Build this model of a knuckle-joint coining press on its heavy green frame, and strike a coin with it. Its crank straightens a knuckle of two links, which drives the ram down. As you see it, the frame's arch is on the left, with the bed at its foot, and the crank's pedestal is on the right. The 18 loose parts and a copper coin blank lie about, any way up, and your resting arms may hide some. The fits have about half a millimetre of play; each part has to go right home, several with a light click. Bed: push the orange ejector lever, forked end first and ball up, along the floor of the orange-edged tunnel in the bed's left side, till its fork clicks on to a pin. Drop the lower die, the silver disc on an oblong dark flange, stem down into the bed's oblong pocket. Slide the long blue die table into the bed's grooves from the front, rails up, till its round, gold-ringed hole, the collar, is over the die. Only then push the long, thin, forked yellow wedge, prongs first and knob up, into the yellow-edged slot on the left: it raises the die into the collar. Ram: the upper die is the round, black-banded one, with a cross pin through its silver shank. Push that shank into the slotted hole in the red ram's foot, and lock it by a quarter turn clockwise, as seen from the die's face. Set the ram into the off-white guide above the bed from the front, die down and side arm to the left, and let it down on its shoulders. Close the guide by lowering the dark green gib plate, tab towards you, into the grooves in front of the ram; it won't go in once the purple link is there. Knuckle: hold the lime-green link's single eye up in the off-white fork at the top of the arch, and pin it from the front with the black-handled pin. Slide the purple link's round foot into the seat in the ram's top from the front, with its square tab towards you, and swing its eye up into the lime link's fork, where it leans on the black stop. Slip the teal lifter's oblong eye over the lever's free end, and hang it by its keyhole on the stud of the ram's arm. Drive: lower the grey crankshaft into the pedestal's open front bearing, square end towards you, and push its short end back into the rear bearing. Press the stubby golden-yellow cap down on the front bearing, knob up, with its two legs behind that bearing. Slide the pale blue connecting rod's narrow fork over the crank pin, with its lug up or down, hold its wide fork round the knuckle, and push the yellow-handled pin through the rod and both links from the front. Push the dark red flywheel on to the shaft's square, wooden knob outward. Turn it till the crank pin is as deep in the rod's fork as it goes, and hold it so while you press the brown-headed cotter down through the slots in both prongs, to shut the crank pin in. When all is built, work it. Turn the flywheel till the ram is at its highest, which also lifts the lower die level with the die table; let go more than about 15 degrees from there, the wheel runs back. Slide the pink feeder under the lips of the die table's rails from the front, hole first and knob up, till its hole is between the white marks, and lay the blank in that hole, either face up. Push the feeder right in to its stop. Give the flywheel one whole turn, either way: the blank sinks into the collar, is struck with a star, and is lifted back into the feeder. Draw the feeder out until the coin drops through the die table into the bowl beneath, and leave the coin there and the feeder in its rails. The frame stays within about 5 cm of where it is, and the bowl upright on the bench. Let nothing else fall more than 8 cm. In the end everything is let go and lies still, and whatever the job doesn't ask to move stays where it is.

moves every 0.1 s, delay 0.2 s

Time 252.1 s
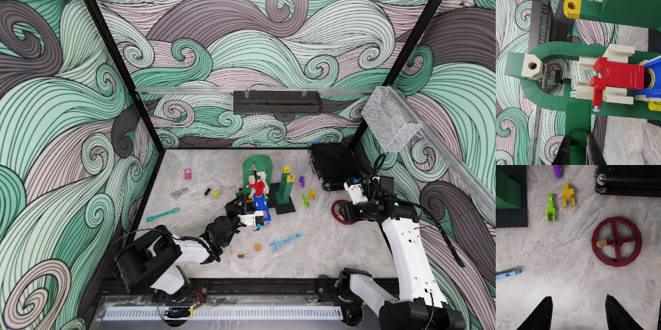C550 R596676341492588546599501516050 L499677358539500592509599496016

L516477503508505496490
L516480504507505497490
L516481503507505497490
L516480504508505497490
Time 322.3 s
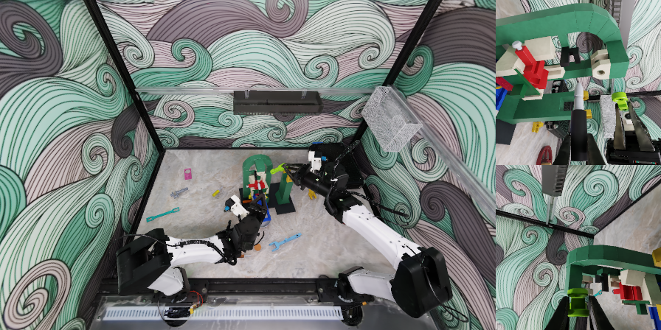C550 R536649374428512569528595512019 L517667351532507594513401503015

R501512512499506503490 L505474503504501488490
R499514513499506503490 L506475502504501489490
R499515512498506503490 L505475502504501490490
R499513511499506502490 L506476502504502490490
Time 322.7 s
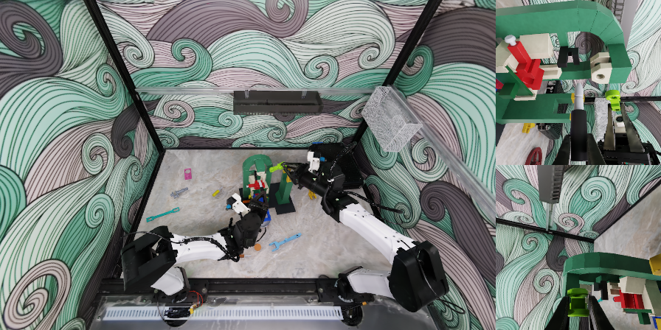C550 R536652377431512572526596509019 L517666353532506595508400504015

R500508508500505502490 L504479501504502492490
R499507506500504501490 L502486501502501494490
R497508505500504501490 L500493501501500497490
R495510505500503501490 L499496501
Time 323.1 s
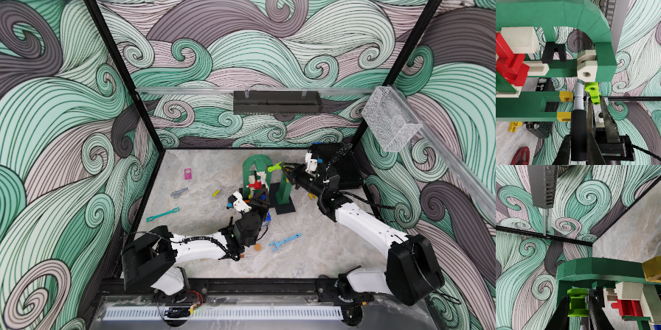C550 R535654379434512574525597507019 L518662353533501594501400501015

R495510505500503501490
R498509505500503501490
R501507504
R502506503
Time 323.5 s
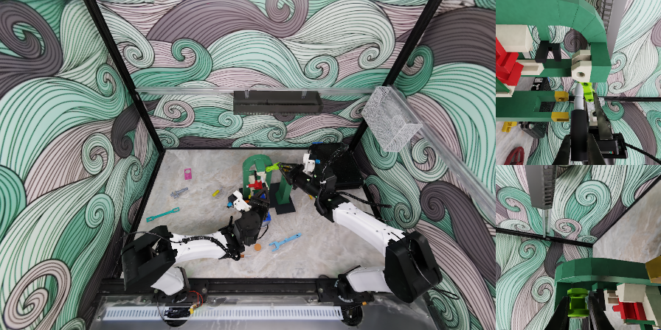C550 R533655379435512575524597506019 L518661354533500594499400500015

R502506503
R501507502
R501506502
R501504501
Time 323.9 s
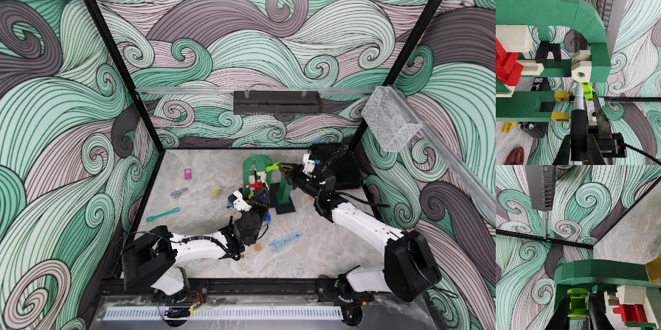C550 R533655379436511576524597506019 L518661354533500594499400500015

R500500501
hold
hold
hold
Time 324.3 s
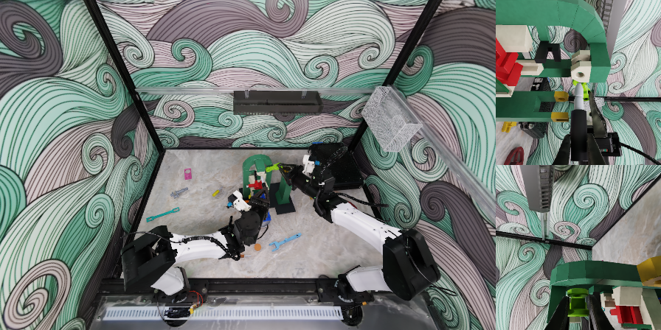C550 R534656380436511576524597506019 L518660354533500594499400500015

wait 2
R498500499
R496500498499500500490
R494500497
R494500497498500500490
R496500499
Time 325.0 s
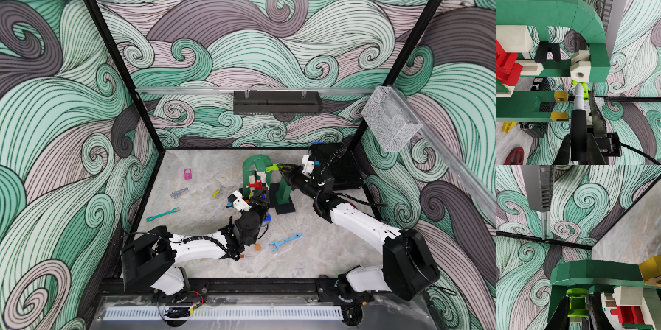C550 R532656379436511576524597506019 L518660354533500594500400500015

hold
hold
hold
R498500500
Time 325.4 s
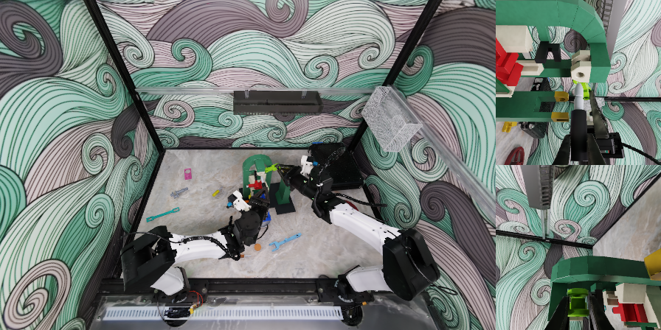C550 R532656379436511576524597505019 L518660354533500594500400500015

R497499500
R496498500
R495497500
R494496500
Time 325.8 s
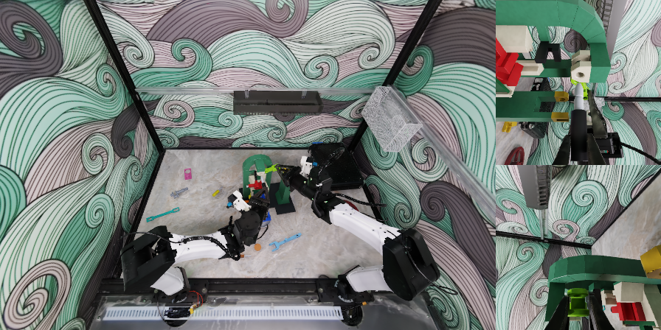C550 R531657379436513576524597504019 L518660354533500594500400500015

R494495500
R496495500
R498495500
R499496500
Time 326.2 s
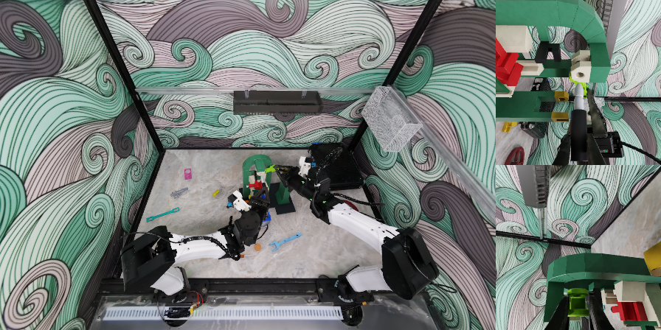C550 R530658378436513576524597504019 L518660354533500594500400500015

R499495500
R499495500
R499496500
R499496500
R500498500
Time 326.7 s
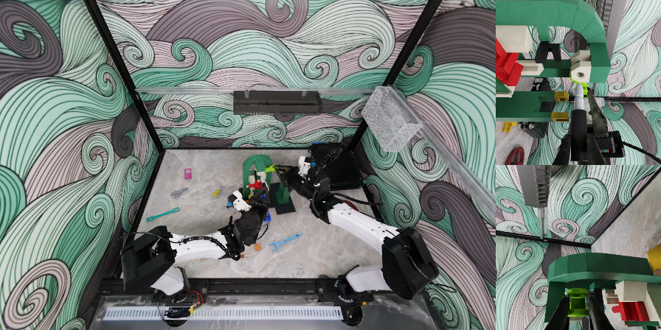C550 R530657379436513576524597504019 L518660354533500594500400500015

hold
hold
R498499500499500500490
R495498499
R493499499
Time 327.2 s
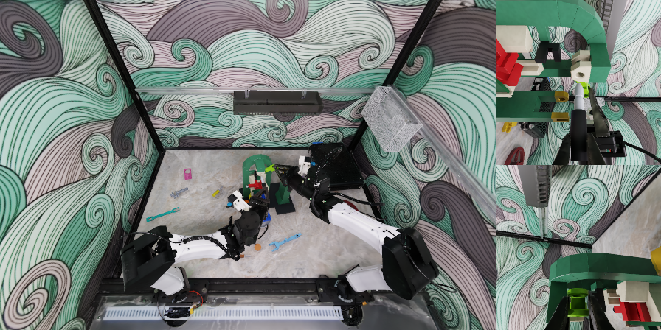C550 R529657379436513576524597503019 L518660354533500594500400500015

R493501499
R493502499
R493502499
R492502499
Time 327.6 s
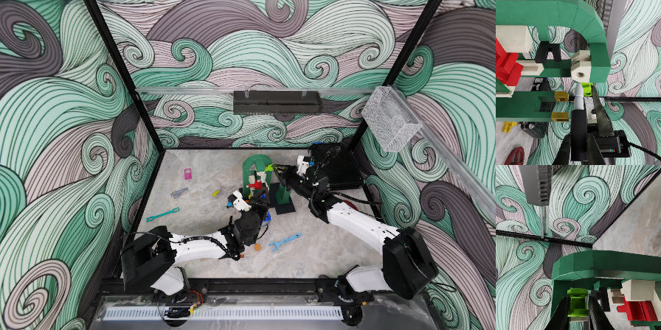C550 R527656378436513576524597503019 L518660354533500594500400500015

R492502499
R494502499
R497502500
R498502500
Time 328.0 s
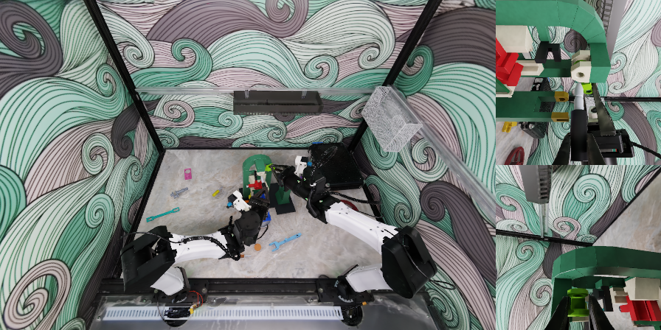C550 R525656378436513576524597503019 L518660354533500594500400500015

R498502500
R498502500
R498502500
R499502500
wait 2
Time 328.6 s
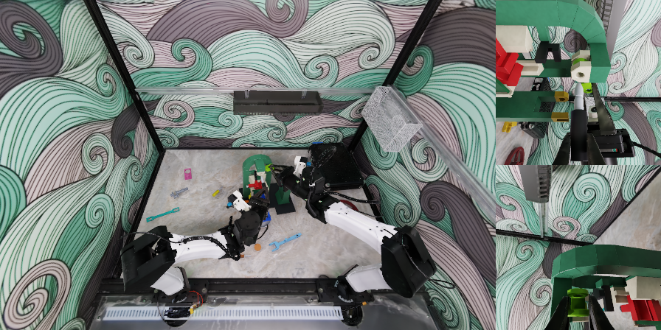C550 R525656378436514576524597503019 L518660354533500594500400500015

hold
L500500502
L499499505
L499499507
L500499508
L502499505
L503499503
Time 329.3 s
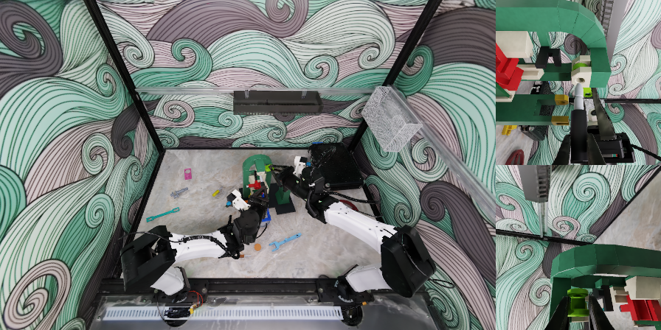C550 R525656378436514576524597503019 L517661356532500595500400500015

L504499501
L504499501
L504499501
L504499501
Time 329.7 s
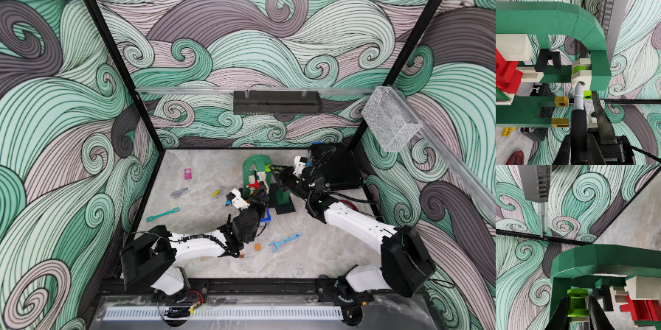C550 R525656378436514576524597503019 L517661356532500595500400500015

L503499501
L503499502
L503499501
L502499501
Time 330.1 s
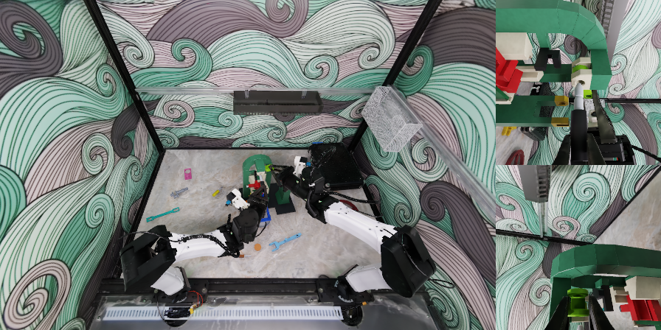C550 R525656378436514576524597503019 L517660356533500594500400500015

hold
hold
hold
hold
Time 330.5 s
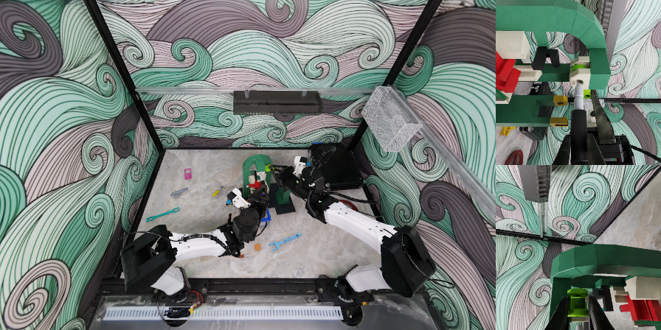C550 R525656378436514576524597503019 L518660356533500594500400500015

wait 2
L500500501
L500500503
L500500504
L500500504
L499500504
L499500504
L499499504
L500499504
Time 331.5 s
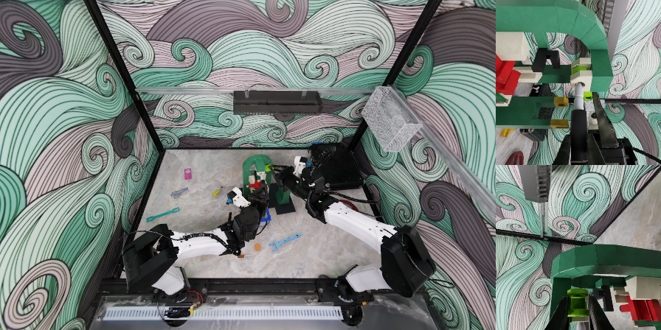C550 R525656378436514576524597503019 L517660358533500594500400500015

L500499502
L500500501
hold
hold
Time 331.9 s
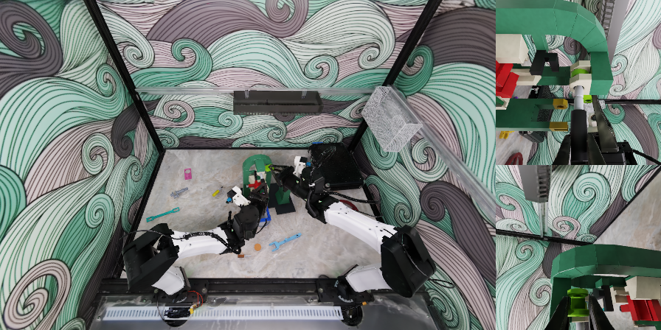C550 R525656378436514576524597503019 L518660358533500594500400500015

L500500502500501500508
L499500504
L499500505
L500500504
L500500504
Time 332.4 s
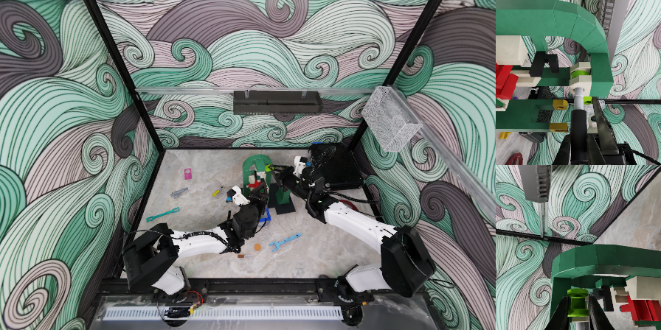C550 R525656378436514576524597503019 L517660359533500594500400500015

L500500504
L499500504
L498500504500499500500
L499501503
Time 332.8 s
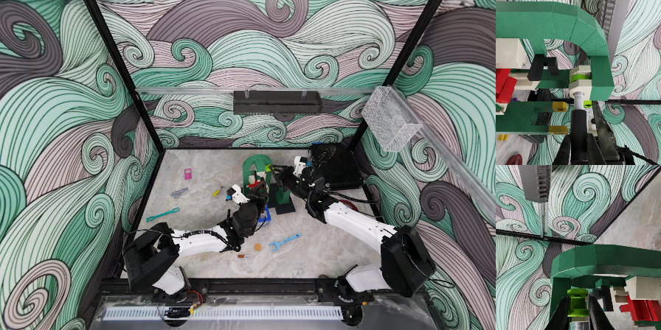C550 R525656378436514576524597503019 L517660361533500594500400500015

L499501503
L499500503
L499500503
L499500503
L499500502
L498500502
L498500502
L498500502
